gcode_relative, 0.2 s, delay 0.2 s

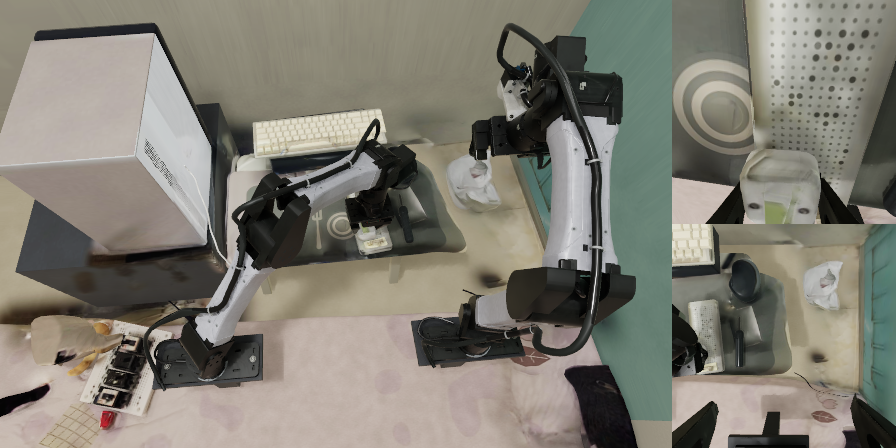R 269 -314 308, 46 1 -89, 0 -100 -1, 92. L 279 -81 40, 2 6 -100, 14 -99 -6, 47. Camera -199 11 869, 51 -2 -86, -8 -100 -2

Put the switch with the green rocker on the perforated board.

T2 G91 G1 X-0.9 Y0.5 Z-1.0 A0.4 B0.2 C0.1 S45.9
